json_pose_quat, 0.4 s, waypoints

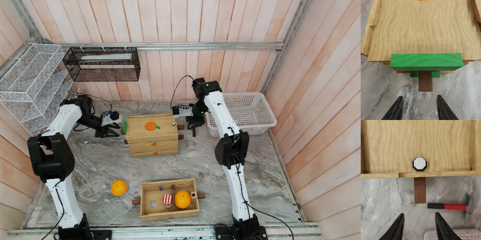R 448 -116 158, 1 39 -92, 100 6 3, 43. L 427 228 138, 9 -68 -73, -100 -8 -4, 42. Camera -119 -62 882, 63 -1 -77, -2 -100 0
{"right": {"position": [0.448, -0.116, 0.158], "rotation": [0.131, -0.669, -0.717, -0.147], "gripper": 0.043}, "left": {"position": [0.427, 0.228, 0.138], "rotation": [0.234, 0.679, -0.637, 0.282], "gripper": 0.042}}

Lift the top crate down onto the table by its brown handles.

{"right": {"position": [0.451, -0.111, 0.141], "rotation": [0.158, -0.658, -0.721, -0.146], "gripper": 0.042}, "left": {"position": [0.421, 0.226, 0.138], "rotation": [0.257, 0.680, -0.627, 0.281]}}
